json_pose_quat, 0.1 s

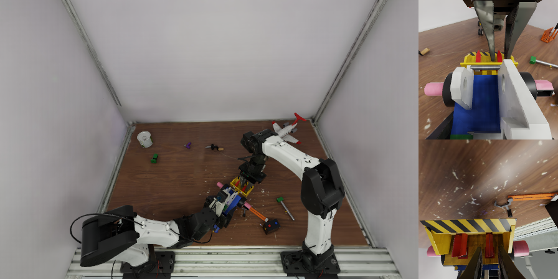R 258 -83 113, -34 29 -89, -67 -74 1, 22. L 195 -3 98, 69 -62 -38, -67 -74 0, 72. Camera -110 37 879, 64 3 -77, 1 -100 -4
{"right": {"position": [0.258, -0.083, 0.113], "rotation": [0.077, -0.908, 0.350, 0.219], "gripper": 0.022}, "left": {"position": [0.195, -0.003, 0.098], "rotation": [0.201, 0.775, -0.296, 0.521], "gripper": 0.072}}

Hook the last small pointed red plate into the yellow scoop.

{"right": {"position": [0.261, -0.086, 0.111], "rotation": [0.072, -0.910, 0.351, 0.207]}, "left": {"gripper": 0.062}}
